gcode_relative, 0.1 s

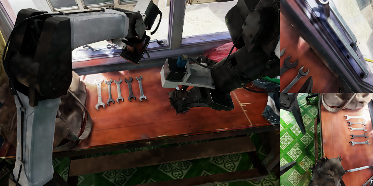R 220 -79 221, 5 63 -78, 95 20 22, 23. L 512 90 113, 58 18 -80, 79 -35 49, 40. Camera -63 -49 558, 65 15 -75, 16 -99 -6

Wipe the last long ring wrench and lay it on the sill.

T1 G91 G1 X0.0 Y0.0 Z0.0 A0.0 B0.0 C0.0 S0.0
T2 G91 G1 X-1.5 Y-13.5 Z-2.6 A0.2 B0.1 C-3.9 S40.1
